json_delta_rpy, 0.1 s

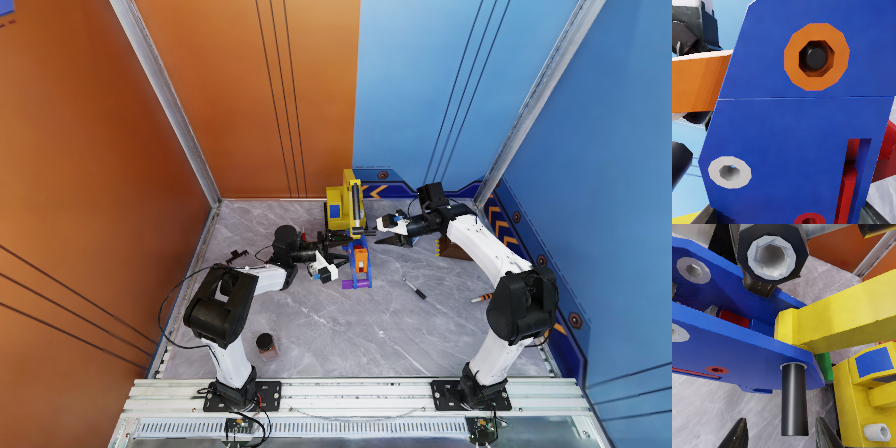R 375 -70 232, 13 85 -51, 93 8 37, 40. L 334 16 218, 7 -100 1, -26 -3 -97, 71. Camera -128 55 874, 65 0 -76, 0 -100 0

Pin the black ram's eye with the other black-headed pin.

{"right": {"position": {"x": -0.6, "y": -16.1, "z": -8.6}, "rotation": {"roll": -0.6, "pitch": 1.7, "yaw": -4.3}, "grip": 0.42}, "left": {"grip": 0.31}}
